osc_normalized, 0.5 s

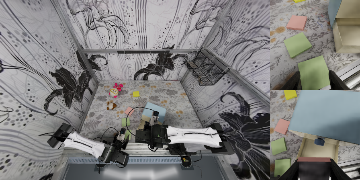R 127 -51 194, 62 -6 -78, -22 -97 -10, 54. L 89 139 73, 73 -34 -59, -42 -91 0, 55. Camera -55 59 799, 64 0 -77, -1 -100 0

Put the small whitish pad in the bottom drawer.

[-0.047, -0.025, -0.287, 0.008, -0.084, 0.017, 0.12, 0.000, 0.000, 0.000, 0.000, 0.000, 0.000, -0.22]
